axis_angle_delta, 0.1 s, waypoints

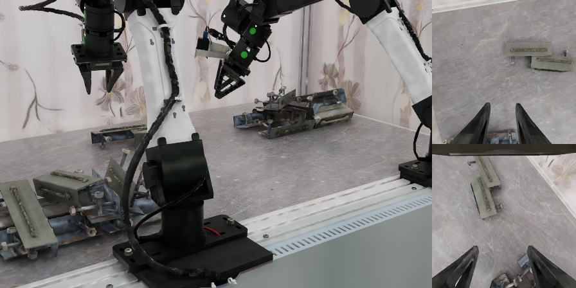R 487 -71 122, 30 47 -83, 86 -52 2, 81. L 451 257 171, 36 -5 -93, -14 -99 0, 39. Camera -628 649 401, 80 -51 -30, -54 -84 0

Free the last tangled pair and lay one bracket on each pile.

right position: -0.6 5.2 -0.8; rotation: 0.06 -0.57 0.82 13.6; gripper: 8.2
left position: 3.0 -2.7 -4.1; rotation: 0.17 0.06 0.98 5.0; gripper: 3.9
